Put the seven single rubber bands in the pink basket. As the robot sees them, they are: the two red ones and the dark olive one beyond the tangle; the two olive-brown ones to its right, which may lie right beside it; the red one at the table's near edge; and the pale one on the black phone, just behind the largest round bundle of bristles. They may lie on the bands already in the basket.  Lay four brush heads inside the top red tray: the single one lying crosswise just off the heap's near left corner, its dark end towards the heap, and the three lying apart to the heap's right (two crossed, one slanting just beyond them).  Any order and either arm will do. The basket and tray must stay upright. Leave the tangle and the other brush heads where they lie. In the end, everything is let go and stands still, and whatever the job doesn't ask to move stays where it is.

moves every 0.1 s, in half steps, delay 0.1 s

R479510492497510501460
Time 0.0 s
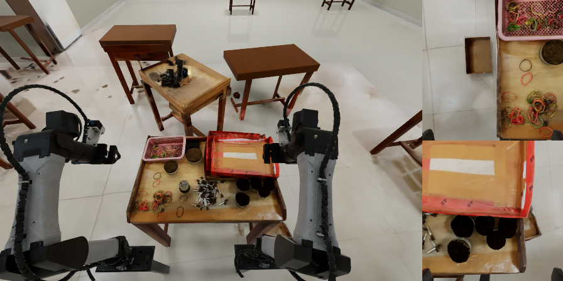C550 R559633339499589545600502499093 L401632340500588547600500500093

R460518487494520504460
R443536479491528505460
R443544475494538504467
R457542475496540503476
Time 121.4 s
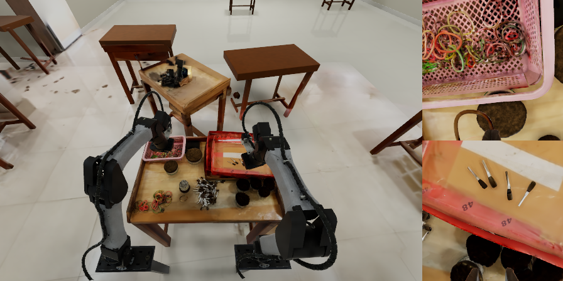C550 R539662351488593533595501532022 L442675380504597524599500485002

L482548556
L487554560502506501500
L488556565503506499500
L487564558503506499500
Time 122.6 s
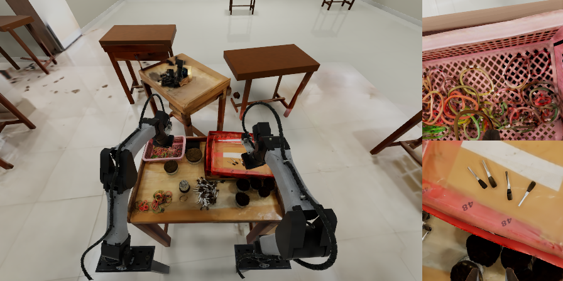C550 R539662351488593533595501532022 L438688397504596528599500484002

L496552509500504500500
L497552510
L497550507
L497538510
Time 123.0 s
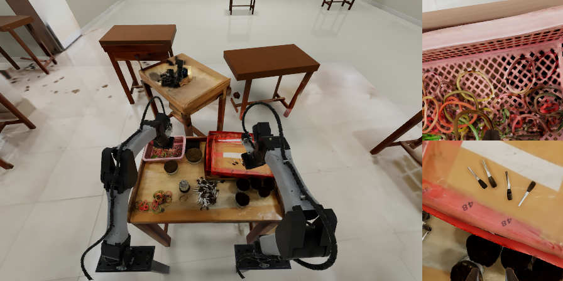C550 R539662351488593533595501532022 L438692397504596528599500484002

L498536508
L497534505
L496536503
L496536503
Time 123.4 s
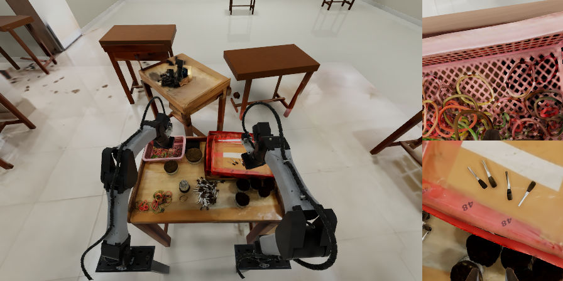C550 R539662351488593533595501532022 L438692398505595529599500484002

L497532501
L498522499
L500508500
hold
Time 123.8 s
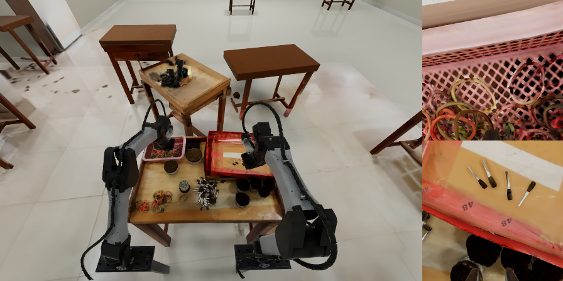C550 R539662351488593533595501532022 L438697398505596527598500482002

L501494503
L500496500
L500496500
L500496500
L500496500
L500496500
L500496500
L500496500
hold
L500494500500500500520
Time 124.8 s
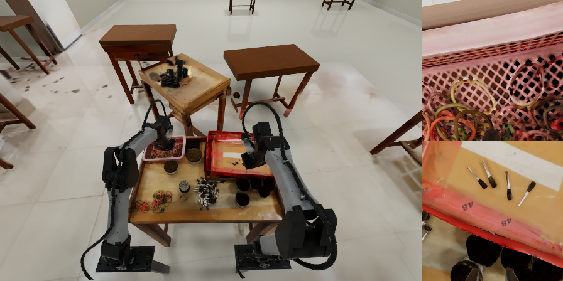C550 R539662351488593533595501532022 L438697398505596528598500482001

L500494500500500500520
L502472492499508502511
L502450486499514502500
L511424463498524504500
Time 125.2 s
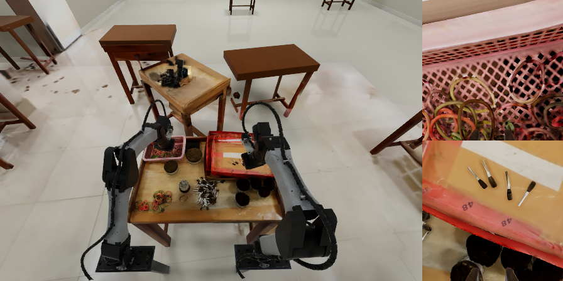C550 R539662351488593533595501532022 L438697397505596526598500481021

L520400441499532502500
L528398423499532502500
L531410413499532502500
L539436405496530503500
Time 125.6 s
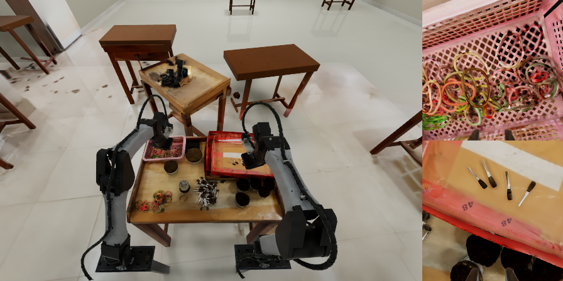C550 R539662351488593533595501532022 L438686390506597525595501470021

L533468427495524502500
L530478428495522502500
L529478425497522501500
L534474410497524501500
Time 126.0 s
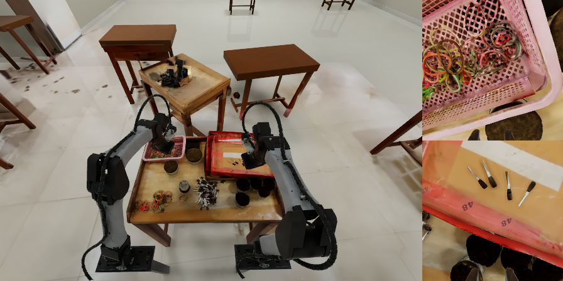C550 R539662351488593533595501532022 L443681379508597521591501459021

L532470433502520501500
L533472436503520499500
L532484429500520500500
L535494413497524501500
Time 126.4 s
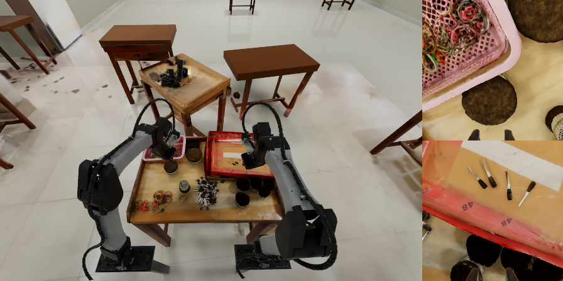C550 R539662351488593533595501532022 L447678368509598519587502451021

L531488435500520500500
L532490438503520499500
L532496433503520499500
L534504414500522500500
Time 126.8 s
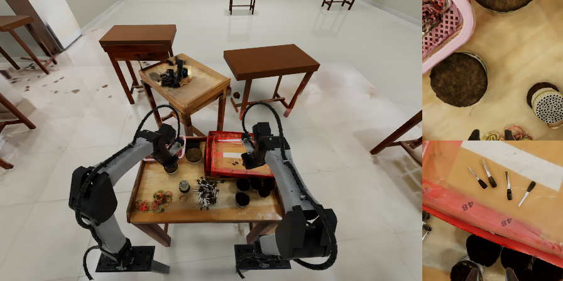C550 R539662351488593533595501532022 L451678359510598516582501443021

L532498438503518499500
L530502441503518499500
L531512440503518499500
L535522423502520501500
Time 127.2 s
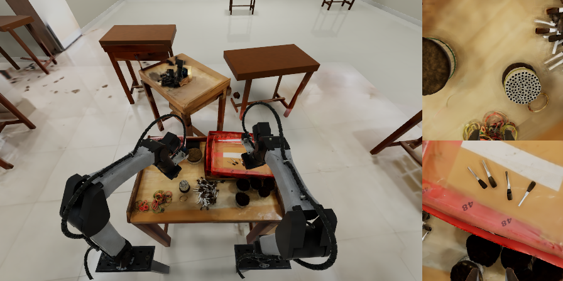C550 R539662351488593533595501532022 L456680346510599513576501435021

L528512442503516499500
L528518451503516499500
L527528453503518499500
L526536446502520501500
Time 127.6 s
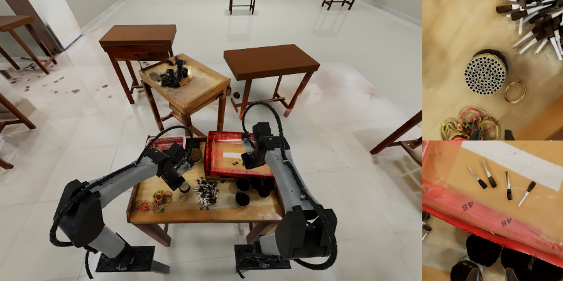C550 R539662351488593533595501532022 L460683337511599510569500427021

L526540450502522501500
L522532468504520497500
L518530480504520497500
L516522485504518497500
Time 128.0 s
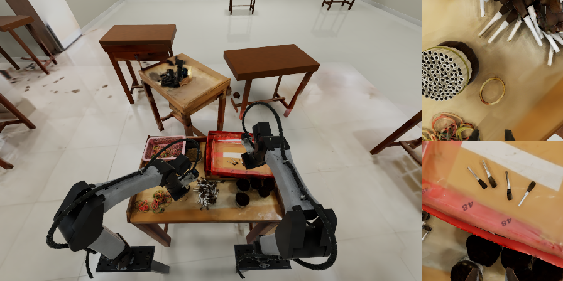C550 R539662351488593533595501532022 L463691328509599507561500420021

L515522487504518497500
L511524490501516498500
L508526488498516499500
L508526488497516501500
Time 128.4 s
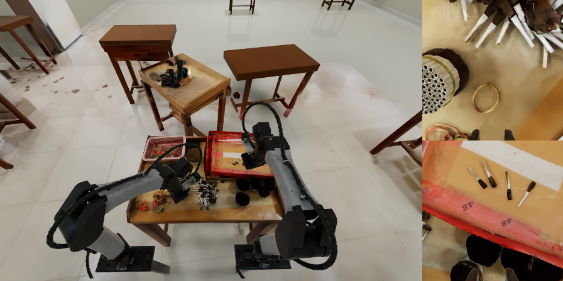C550 R539662351488593533595501532022 L464694327511599508555501416021

L506526487497514501500
L506526487497514501500
L506526487497514501500
L505524489497514501500
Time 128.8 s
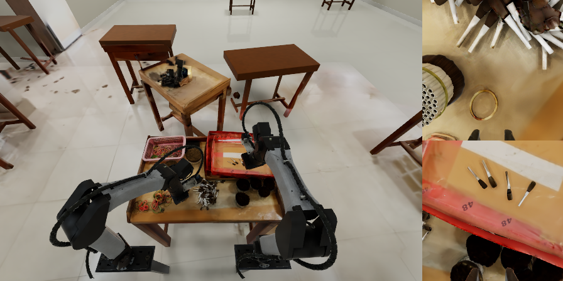C550 R539662351488593533595501532022 L465696327511599507551500414021

L503520488496510500500
L503514488496508500500
L502512487497506501500
L502510487
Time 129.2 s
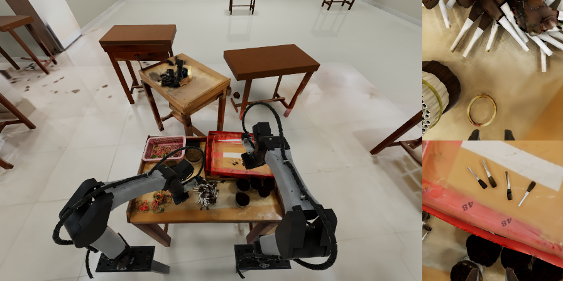C550 R539662351488593533595501532022 L465698327511599506548500412021

L501512489
L501510489
L501506494
L500502496
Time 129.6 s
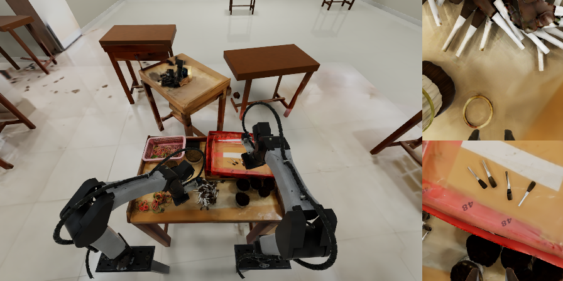C550 R539662351488593533595501532022 L465699326511599505546500411021

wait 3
L504508502500504500500
L507518503500510500500
L508524506500510500500
L506526505500506500500
